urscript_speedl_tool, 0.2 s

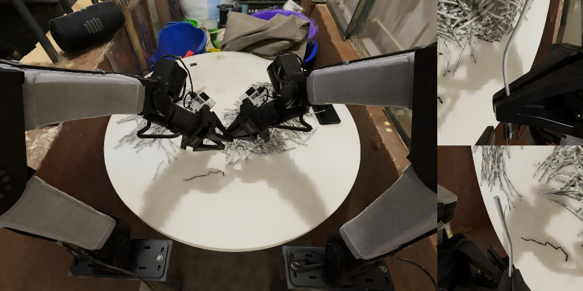R 13 428 358, -81 58 4, 58 81 -4, 3. L 2 421 328, 81 58 -5, 58 -81 -1, 31. Camera 549, -2 80 60, 100 3 0

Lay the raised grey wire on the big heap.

speedl(in_tool([0.074, 0.039, -0.039, -0.26, 0.06, 0.10]), a=5) # right
rq_move(255) # right
speedl(in_tool([-0.003, -0.003, -0.066, 0.06, 0.00, 0.03]), a=5) # left
rq_move(164) # left
